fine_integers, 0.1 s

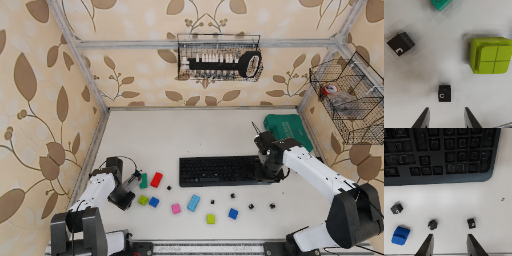R 243 -227 112, 3 0 -100, -2 -100 0, 36. L 172 336 46, -2 0 -100, -48 -87 1, 37. Camera -123 52 905, 63 1 -78, 0 -100 -1
24282,-22733,11188,31373,-322,474,3555,17189,33555,4568,30377,-7846,-287,3651

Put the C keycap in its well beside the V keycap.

22841,-25452,10476,31453,23,-94,3622,17189,33555,4568,30377,-7846,-287,3588
